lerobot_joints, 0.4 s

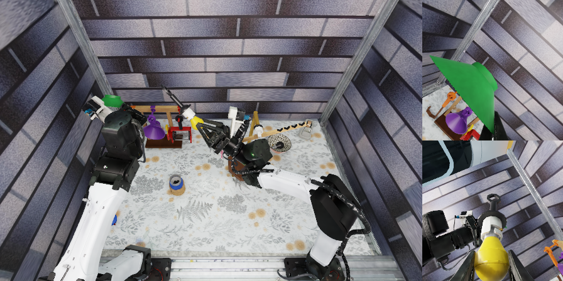R joints 43 103 69 67 -23 45, 328 90 418, 30 81 51, 89 -5 -45, 38. L joints -11 64 77 -16 -30 -40, 362 320 455, 94 33 -5, 29 -73 62, 3. Camera -120 59 893, 63 0 -78, 0 -100 0
{"right_j1.pos": 43.5, "right_j2.pos": 102.8, "right_j3.pos": 69.5, "right_j4.pos": 66.8, "right_j5.pos": -22.6, "right_j6.pos": 45.0, "right_grip.pos": 40, "left_j1.pos": -10.6, "left_j2.pos": 64.1, "left_j3.pos": 77.4, "left_j4.pos": -16.5, "left_j5.pos": -29.9, "left_j6.pos": -40.5, "left_grip.pos": 3}

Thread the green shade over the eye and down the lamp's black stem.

{"right_j1.pos": 43.2, "right_j2.pos": 104.8, "right_j3.pos": 70.9, "right_j4.pos": 67.7, "right_j5.pos": -24.9, "right_j6.pos": 42.6, "right_grip.pos": 0, "left_j1.pos": -15.9, "left_j2.pos": 66.7, "left_j3.pos": 86.0, "left_j4.pos": -10.1, "left_j5.pos": -28.4, "left_j6.pos": -68.0, "left_grip.pos": 0}
